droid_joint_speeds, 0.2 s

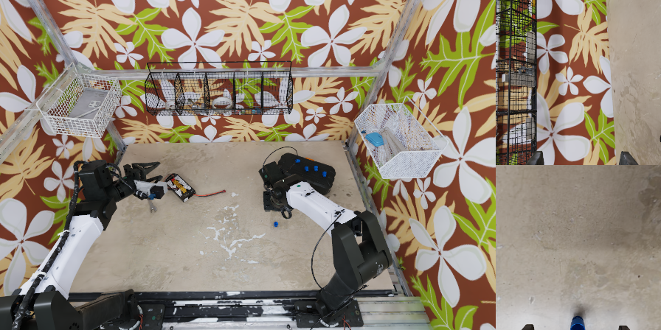R joints 27 92 68 -45 11 25, 336 -167 100, 37 -1 -93, 1 -100 1, 49. L joints 6 67 52 -8 39 96, 368 229 269, 76 -57 -31, -34 6 -94, 44. Camera -124 -64 874, 65 0 -76, -2 -100 -1

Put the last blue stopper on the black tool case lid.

[0.22, -0.37, -0.64, 0.22, 0.10, 0.22, 0.46, 0.00, 0.00, 0.00, 0.00, 0.00, 0.00, 0.53]
